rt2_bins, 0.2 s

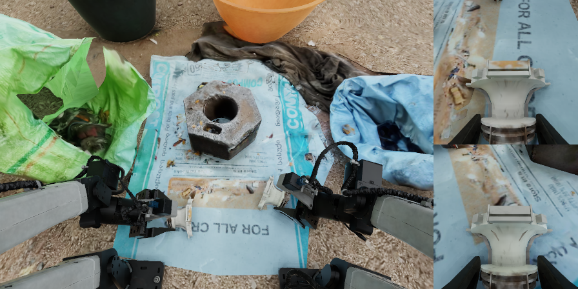R 193 -158 18, 29 68 -67, 92 -40 0, 63. L 135 131 21, 4 -75 -66, -100 -6 0, 59. Camera 53 -2 571, 47 4 -88, 4 -100 -2

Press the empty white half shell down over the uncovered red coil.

0 128 128 128 128 128 128 95 128 128 128 128 127 127 104
